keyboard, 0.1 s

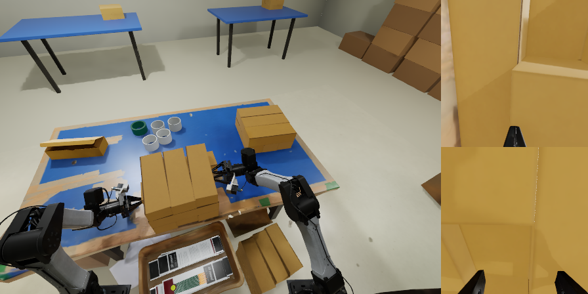R -17 734 502, -98 9 -19, -10 -100 1, 61. L -336 785 397, 87 23 44, 20 -97 11, 0. Camera 861, 2 73 68, 100 -2 0

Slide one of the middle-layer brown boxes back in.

R> d2 r1 w1 x1 L> d3 w1
